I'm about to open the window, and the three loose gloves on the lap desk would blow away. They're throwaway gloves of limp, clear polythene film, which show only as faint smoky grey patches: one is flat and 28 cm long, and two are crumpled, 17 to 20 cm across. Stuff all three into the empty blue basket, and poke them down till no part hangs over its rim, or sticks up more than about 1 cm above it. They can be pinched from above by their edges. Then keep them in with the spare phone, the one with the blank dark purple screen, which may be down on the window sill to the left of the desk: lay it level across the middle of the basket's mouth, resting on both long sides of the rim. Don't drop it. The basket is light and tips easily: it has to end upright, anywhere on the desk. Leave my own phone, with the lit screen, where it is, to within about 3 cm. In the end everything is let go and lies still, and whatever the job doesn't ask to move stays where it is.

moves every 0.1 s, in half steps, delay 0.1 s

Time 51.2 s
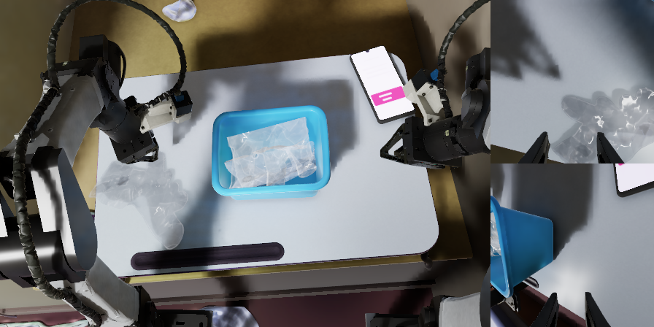C568 R537695329444582513583556506027 L434705338515599503540497408045

hold
hold
L502520502502498498500
L504534504
L506544506502496498500
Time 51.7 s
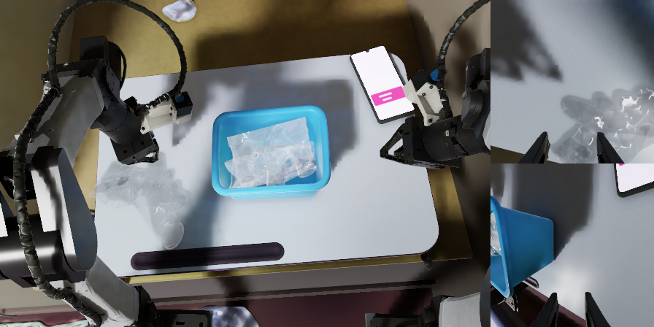C568 R537695329444582513583556506027 L434705338515599503540497408045

L507536514506496498500
L505526518508496498500
L505518520508498498500
L505516518508498498500
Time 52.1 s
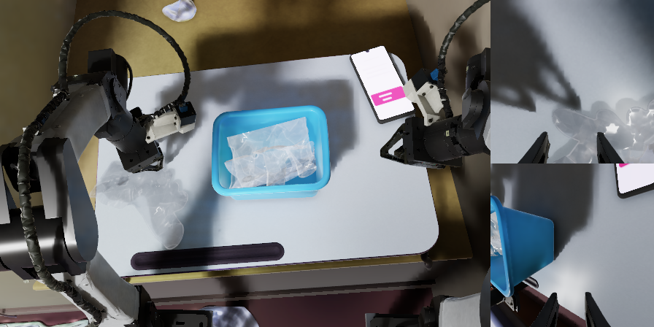C568 R537694329444582514583556507027 L434713337515599502541495409045

L505518514506498498500
L504516510
L505516512
L505512512
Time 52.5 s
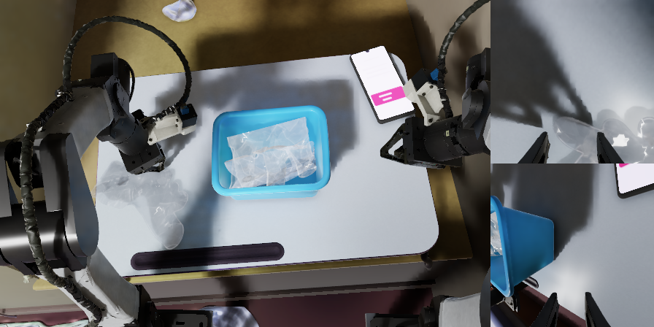C568 R537694329444582514583556507027 L434716338515599503542496409045

L504506510504500498474
L506502510504500498474
L504502510504500498483
L504502508504500498483
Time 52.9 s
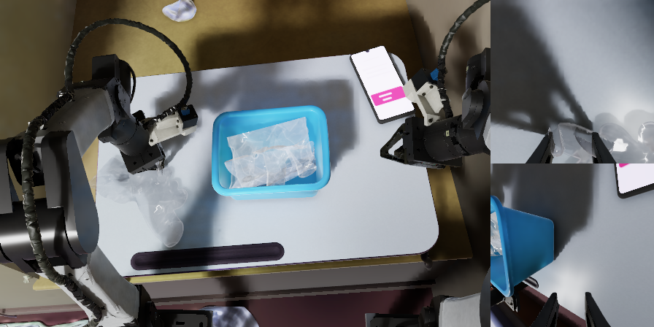C568 R537694329444582514583556507027 L434717338515599503542496409036

L504502508502500498483
L504502506
L504500506
L504500506
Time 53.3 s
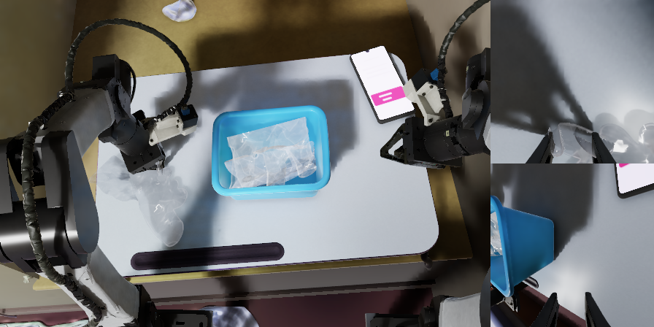C568 R537694329444582514583556507027 L434717338515599503542497409036

L504500506
L504500506
L504500506
L504500504
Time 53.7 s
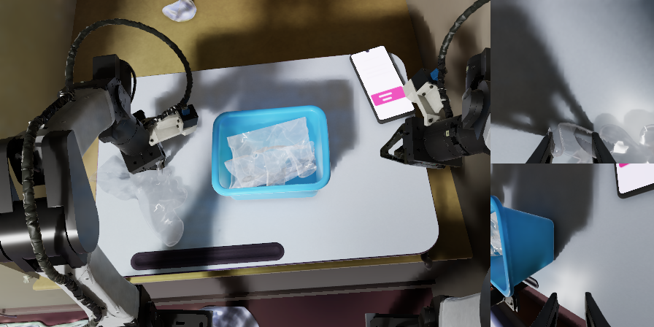C568 R537694329444582514583556507027 L434717338515599503542497409036

L504498504
L504498502
L504500502
hold
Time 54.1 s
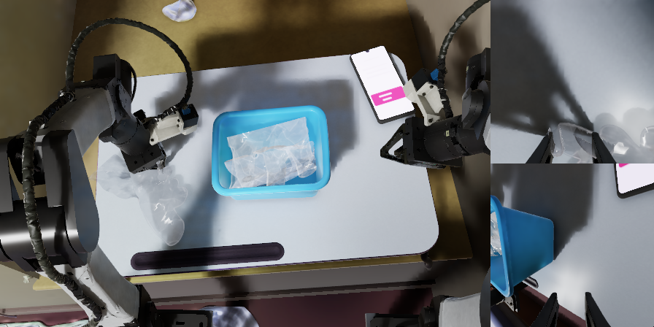C568 R537694329444582514583556507027 L435717339515599503542497409036

hold
hold
hold
hold
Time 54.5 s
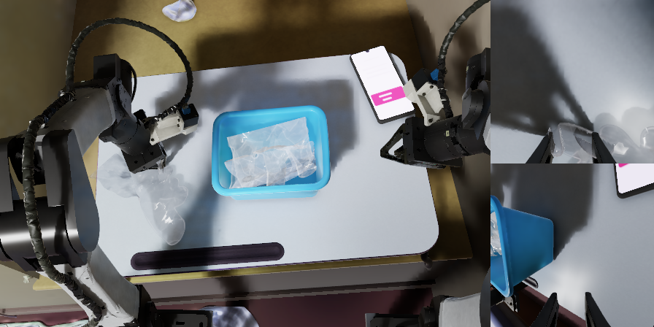C568 R537694329444582514583556507027 L435717339516599504542497409036

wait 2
L500476496502500502490
L500454492504502502490
L501408486510504506490
L499364478512504509490
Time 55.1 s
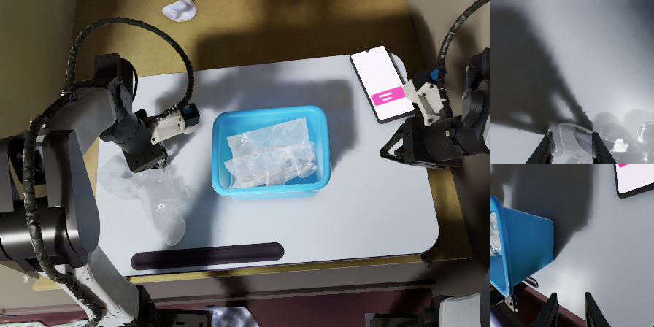C568 R537694329444582514583556507027 L435717339516599504541497409036

L499332476519504515490
L497328470519504519490
L498342456515502523490
L496352450513500527490
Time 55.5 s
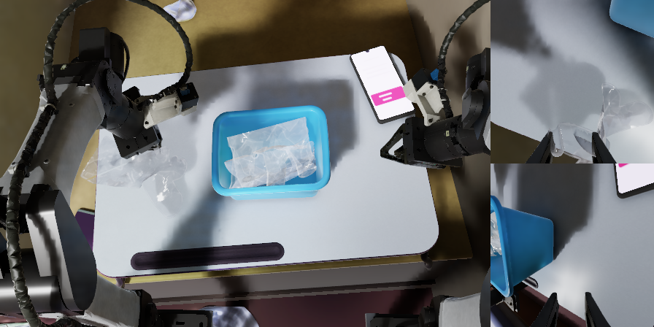C568 R537694329444582514583556507027 L439692339514598516537510408036

L498354450515496529490
L496350452519494531490
L500350454524494533490
L502352456526492535490
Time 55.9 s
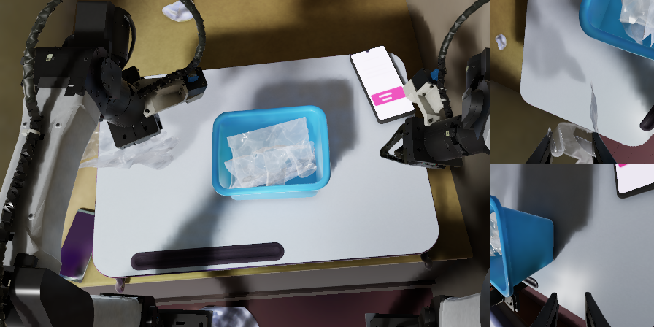C568 R537694329444582514583556507027 L444670335506596526532523408036

L516364459526490533490
L528376461525488531490
L534410466523486523490
L535442476519482517490
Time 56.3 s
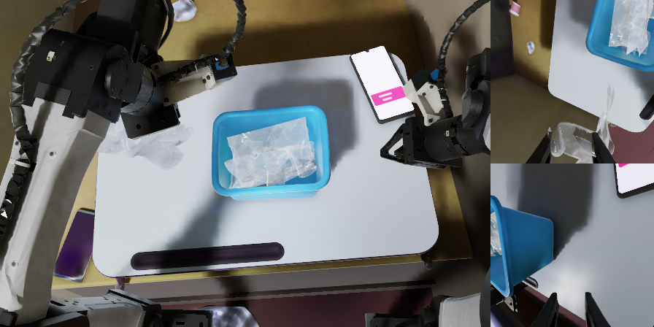C568 R537694329444582514583556507027 L455649332499592540525539411036

L535464486515480513490
L510472496513480511490
L514474501516482507490
L524476501518484505490
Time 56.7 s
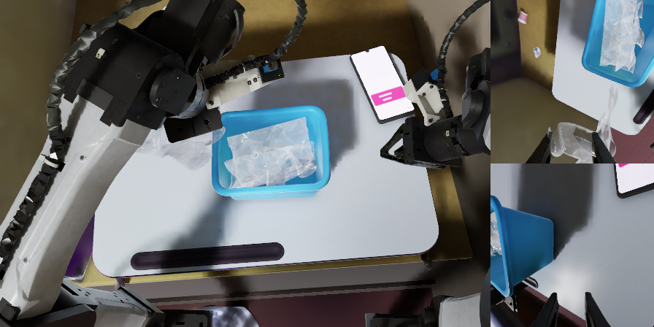C568 R537694329444582514583556507027 L467646329495590543524542413036

L546476504520486503490
L532478506518488503490
L529486511518486505490
L531490515518484505490
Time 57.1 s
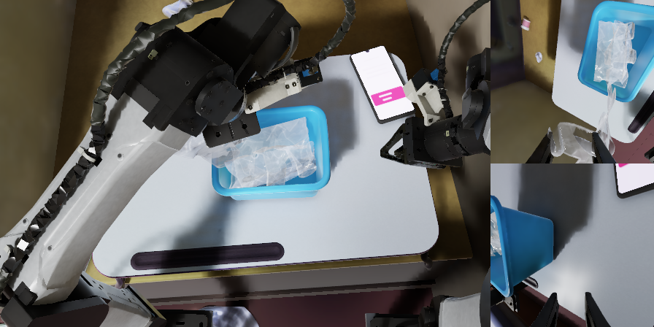C568 R537694329444582514583556507027 L478646328496589545524545414036

L547492518520486507490
L531490517518488505490
L523496519518486507490
L519494521518486509490
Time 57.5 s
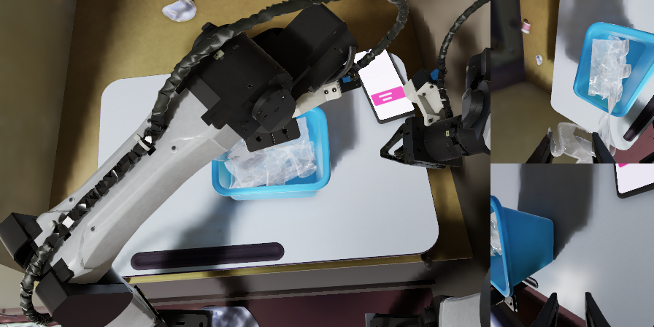C568 R537694329444582514583556507027 L488650328493589546524546415036

L525498525520486509490
L525500521519488511490
L511494522516488509490
L501484522518488507490
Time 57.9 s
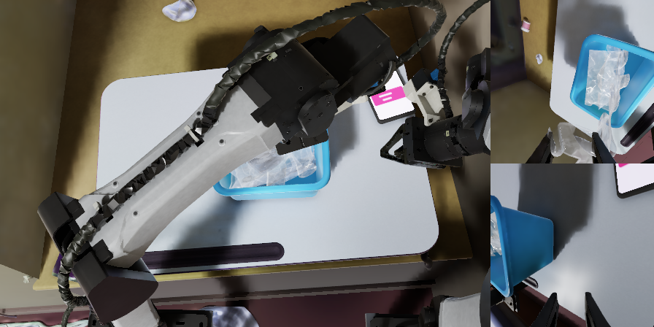C568 R537694329444582514583556507027 L496655329489588547524548416036

L493480520518490507490
L489480517516490507490
L491482516514492507490
L491482516514492509490
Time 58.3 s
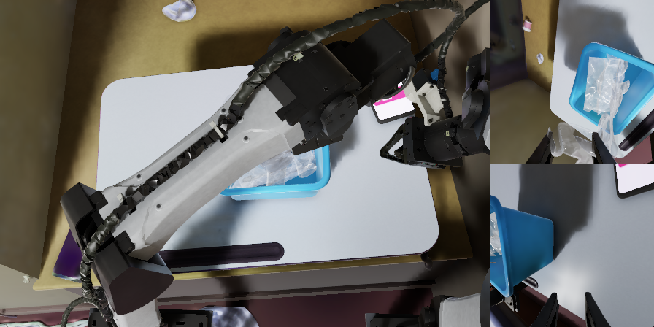C568 R537694329444582514583556507027 L499657330487587548525550417036

L489484517514494509490
L489484517514494509490
L485480515514494507490
L481474515514494507490
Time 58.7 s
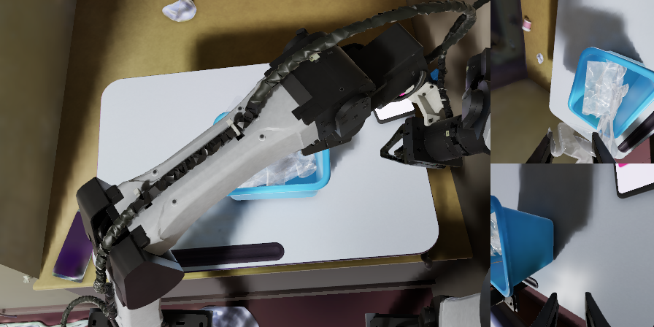C568 R537694329444582514583556507027 L501659331486587548525550417036

L479472515514494507490
L477470515514494505490
L477472515514494505490
L477474513514494507490
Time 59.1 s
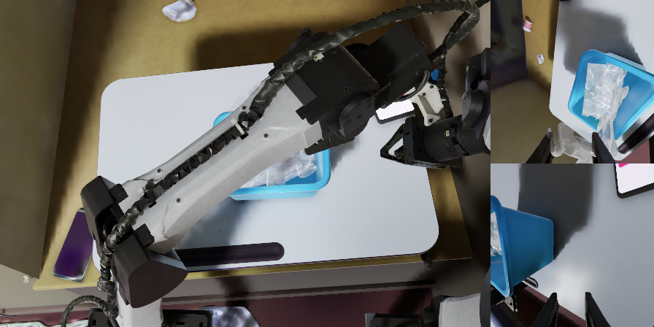C568 R537694329444582514583556507027 L502658331486586549525551418036

L479476513512496505490
L482478509510496504490
L488484507508498502490
L492486500
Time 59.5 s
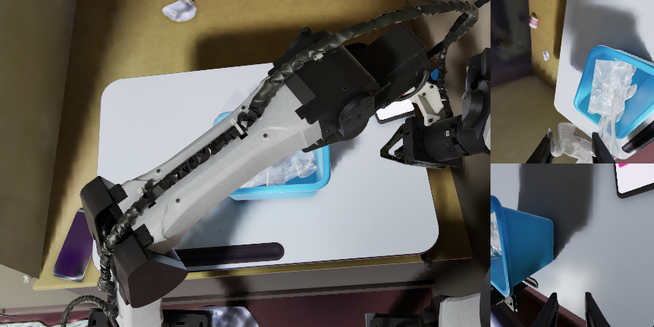C568 R537694329444582514583556507027 L500657333482584552525555420036

L496490500
L496492498
L498494498
L498496498
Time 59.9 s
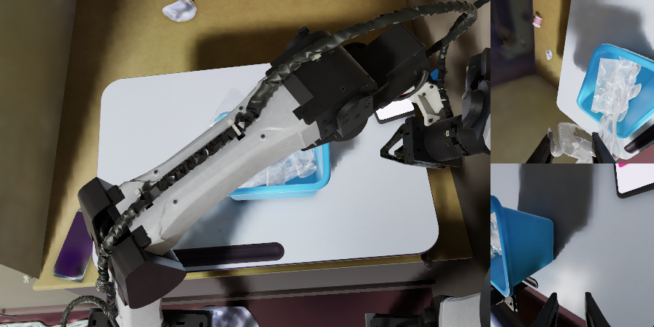C568 R537694329444582514583556507027 L500656333482582554525557421036

L500502498
L500506498
L500506498
L500506498
L500506498
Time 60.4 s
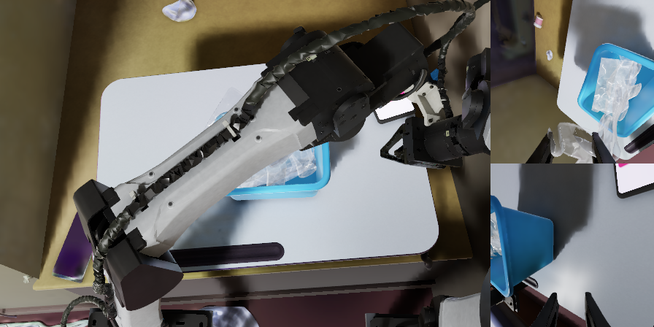C568 R537694329444582514583556507027 L499655333482582554525557422036

L500504498
hold
hold
hold
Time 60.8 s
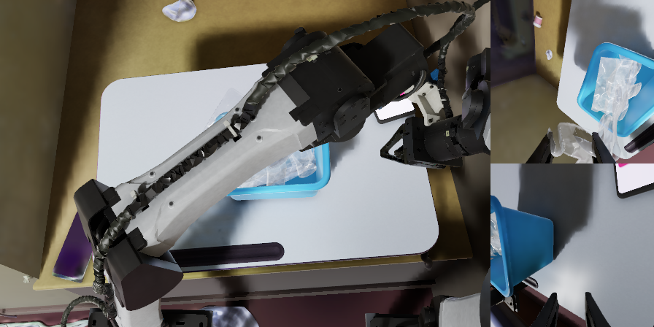C568 R537694329444582514583556507027 L499655333482582554525557422036

R513504477 L504522498484500495490
R526508455 L508542496470502491490
R537510436 L510558496459502486490
R537506430 L516570497453504486490
R520504449502494502500 L522576497449506486490
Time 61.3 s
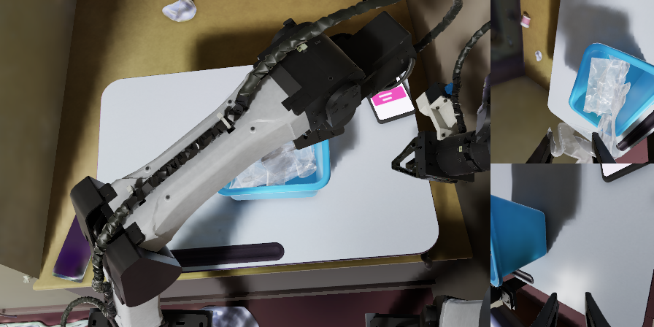C568 R542696323445582516583555504027 L499658332486589544529546416036

R505502470500492502500 L524582495445506487490
R493500486500490502500 L524582497455506488490
R492498494500492502500 L524578501465506488490
R494498496500494502500 L522580505475506489490
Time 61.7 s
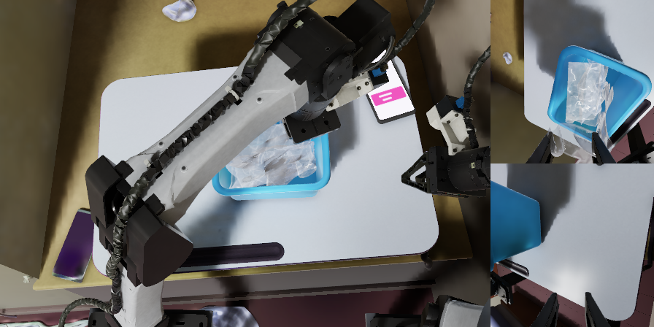C568 R545696318445582516583555505027 L499668332491597524531525408036

R494498496 L521584511480506493490
R496498496 L519584519486504495490
R496498498 L519582523492504494490
R496498500 L519582519494504494490
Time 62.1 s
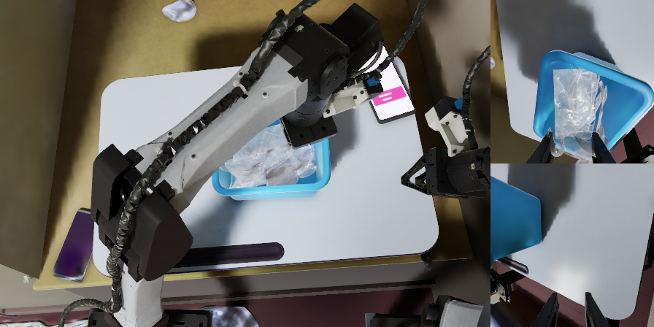C568 R544696318445582515583555507027 L500678333494599516531517406036

R498498502 L517580517494504494490
L517558515496502494490
L515554513496502496490
L513554511494502496490
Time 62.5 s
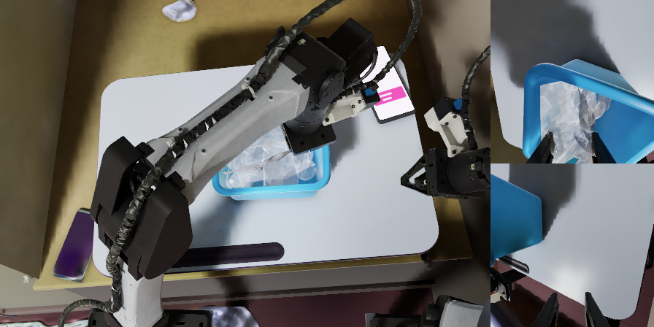C568 R544696317444582514583555507027 L500687334495599515530516406036

L510560508492502498490
L508550508492502498490
L504550510
L502548510
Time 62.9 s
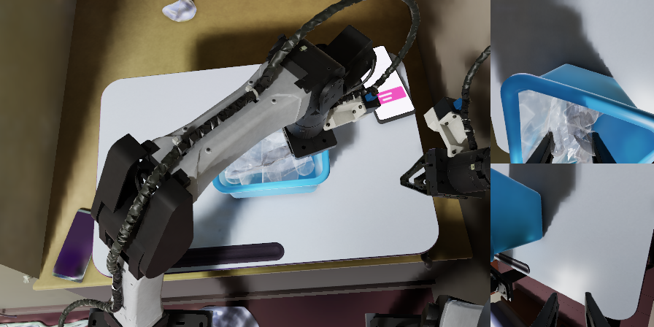C568 R544696317444582514583556507027 L501691333497599513530513406036

L502546508
L504544508
L504544508
L502544508494500500490
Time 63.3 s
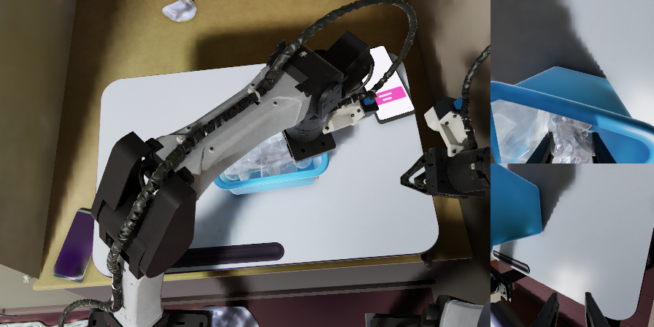C568 R544696318444582514583556507027 L501694334497599513530513406036

L502540508494500500490
L502534508494500500490
L502530508
L502528506
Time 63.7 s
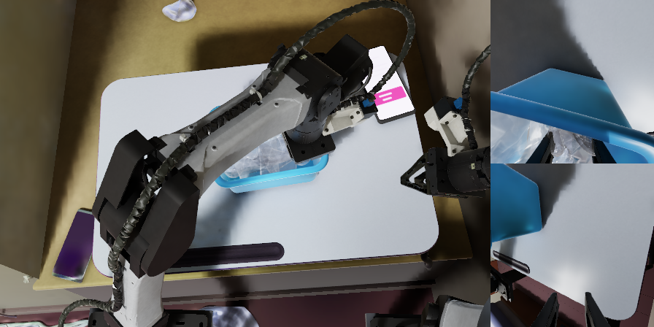C568 R544696318444582514583556507027 L501696334497599513530513406036

L502528504494502502490
L502524504
L500512502
hold
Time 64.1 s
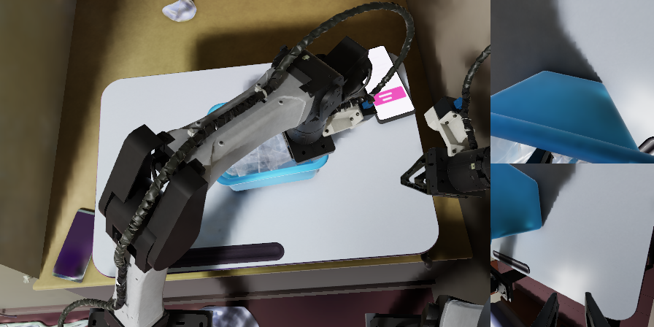C568 R544696318444582514583556507027 L501699334496599511530511405036

hold
hold
hold
hold
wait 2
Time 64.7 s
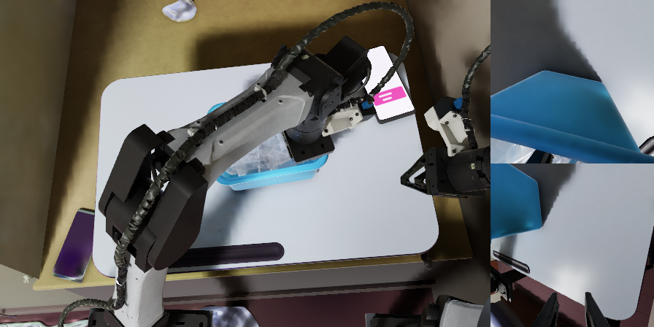C568 R544696318444582514583556507027 L501699334496599510530511405036

hold
hold
hold
hold
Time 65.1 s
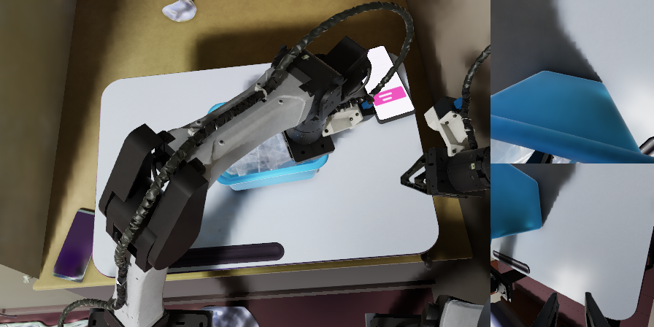C568 R544696318444582514583556507027 L501699335496599510530511405036

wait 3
L502496504500500498521
L500494510500500498521
L500488510500500500516
L498478508
